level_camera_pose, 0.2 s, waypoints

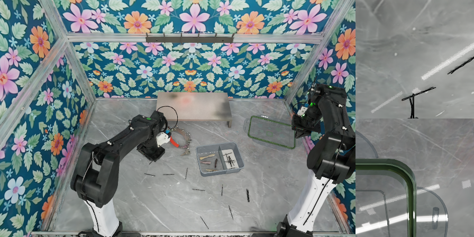R 512 731 499, -1 100 -3, 94 0 -34, 1. L -104 796 424, 1 100 1, 78 0 -62, 1. Camera 886, 0 78 63, 100 0 0
R628683375499600497594500466001 L474699356501600501578500438001

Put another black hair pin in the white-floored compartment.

R628683375499600498594500466000 L475694357503600507578502438000
